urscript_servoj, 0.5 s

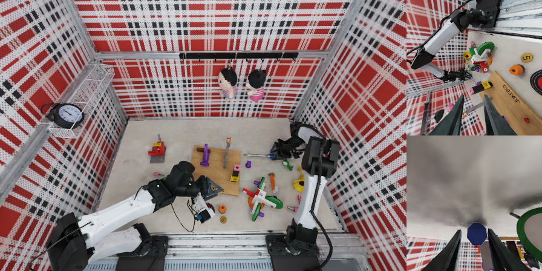R joints -15 136 106 -64 -27 80, 439 -344 22, 5 46 -89, -99 11 0, 47. L joints -49 62 38 -11 30 104, 152 3 203, 9 -87 -48, -14 47 -87, 35. Camera -126 56 880, 64 0 -77, -1 -100 0
servoj([-0.2683, 2.3685, 1.8419, -1.1152, -0.4744, 1.3928]) # right
rq_move(127) # right
servoj([-0.8486, 1.0780, 0.6708, -0.1842, 0.5272, 1.8160]) # left
rq_move(159) # left

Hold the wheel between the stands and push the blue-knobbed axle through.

servoj([-0.2571, 2.3744, 1.8267, -1.0969, -0.4746, 1.3941]) # right
rq_move(126) # right
rq_move(160) # left
